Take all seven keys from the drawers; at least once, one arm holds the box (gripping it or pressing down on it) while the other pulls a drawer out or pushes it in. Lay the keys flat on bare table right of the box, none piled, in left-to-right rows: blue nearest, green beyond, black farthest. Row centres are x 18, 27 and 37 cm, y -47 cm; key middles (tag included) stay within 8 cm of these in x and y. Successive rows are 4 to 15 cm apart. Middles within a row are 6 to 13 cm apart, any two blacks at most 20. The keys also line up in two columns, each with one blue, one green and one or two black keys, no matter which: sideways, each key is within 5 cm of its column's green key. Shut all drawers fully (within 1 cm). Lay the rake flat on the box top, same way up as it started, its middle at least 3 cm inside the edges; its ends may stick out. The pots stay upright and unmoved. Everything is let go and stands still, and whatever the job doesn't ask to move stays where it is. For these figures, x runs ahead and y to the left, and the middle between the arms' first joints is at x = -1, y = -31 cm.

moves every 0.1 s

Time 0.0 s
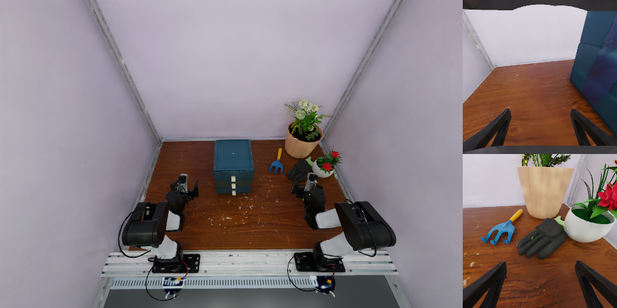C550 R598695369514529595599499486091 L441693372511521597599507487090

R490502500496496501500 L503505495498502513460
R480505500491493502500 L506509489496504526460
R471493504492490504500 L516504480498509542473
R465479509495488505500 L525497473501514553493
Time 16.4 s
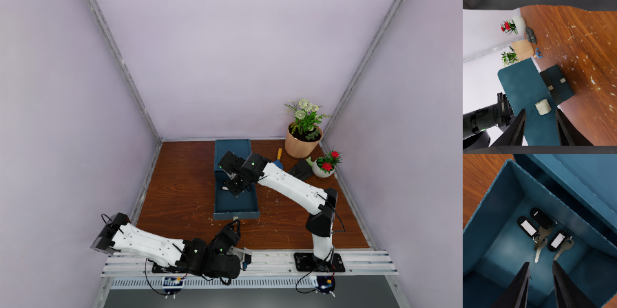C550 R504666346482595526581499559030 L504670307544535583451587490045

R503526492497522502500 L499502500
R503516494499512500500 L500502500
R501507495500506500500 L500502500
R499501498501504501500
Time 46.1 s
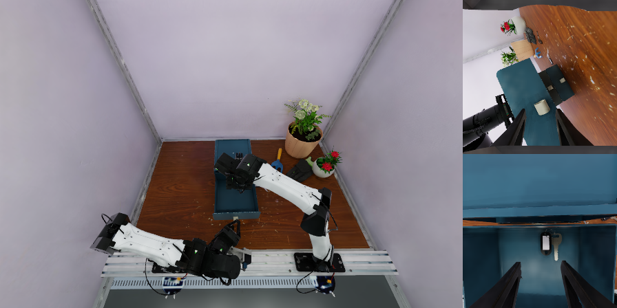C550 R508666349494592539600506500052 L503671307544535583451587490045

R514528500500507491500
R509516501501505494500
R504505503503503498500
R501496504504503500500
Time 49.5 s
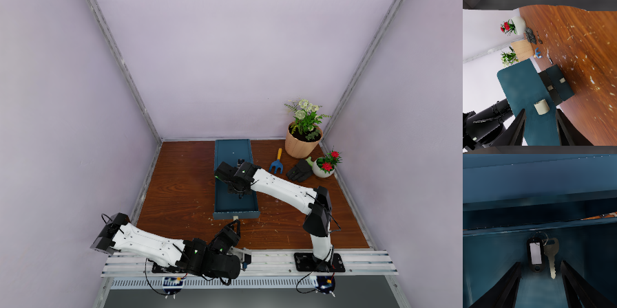C550 R511675350501591542600501494052 L503671307544535583451587490045

R501504494498499498495
R501504495498499499494
R501504495498499499494
R501504495498499499494
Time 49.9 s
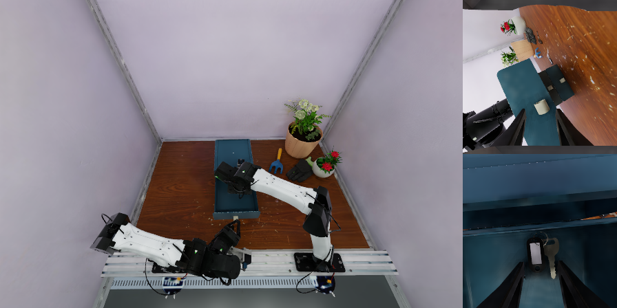C550 R511675350501591542600501494043 L503671307544535583451587490045

R501504495498499499494
R501504495498499499494
R501504495498499499494
R501504495498499498494
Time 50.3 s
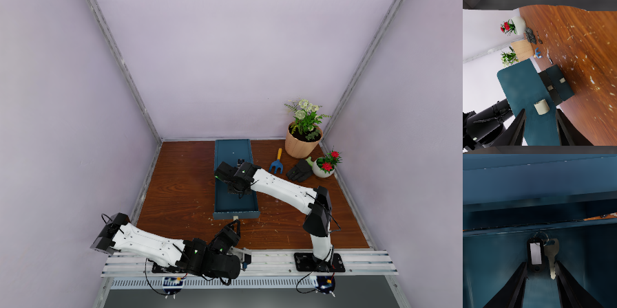C550 R511675351501591542600502494037 L503671307544535583451587490045

R501504495498499498494
R501504495498499498495
R502504495498499499507
R502497497
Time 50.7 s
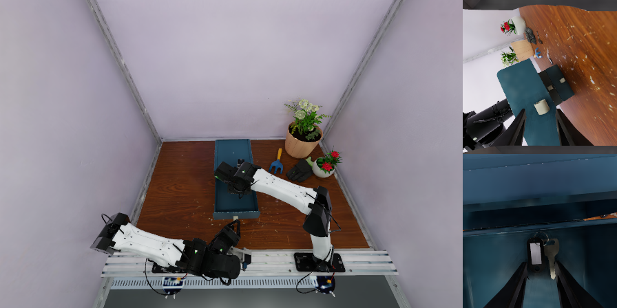C550 R511675351501591542600502494036 L503671307544535583451587490045

R502489500
R502479499
R500471498
R500478497
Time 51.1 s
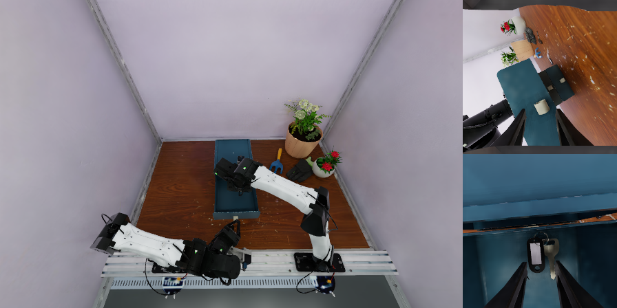C550 R510669351500591542600502494036 L503671307544535583451587490045

R502490496498499498500
R503499497497499497500
R501502498498499498500
R499500500
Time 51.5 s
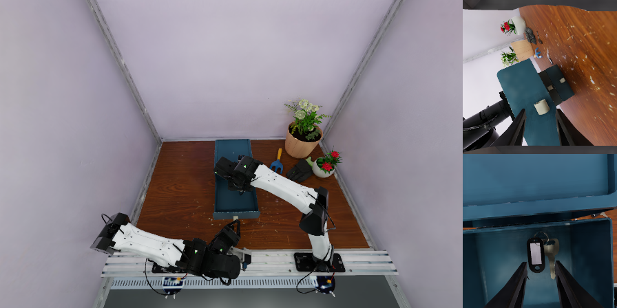C550 R512668350503591540600499494036 L503671307544535583451587490045

R498497500
R498497500
R498497500
R497497501
R497497501
R497498501
R498499501
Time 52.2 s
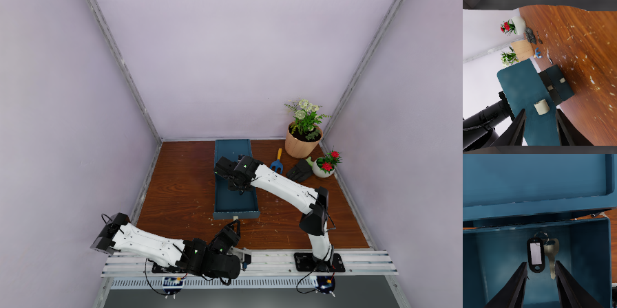C550 R512668350503592540600500494036 L503671307544535583451587490045

R497499500
R497499500
R498499501
R499495499500498502500
R499492498500497502500
R501488497501496503500
R503484496501496504500
R506478495502495506500
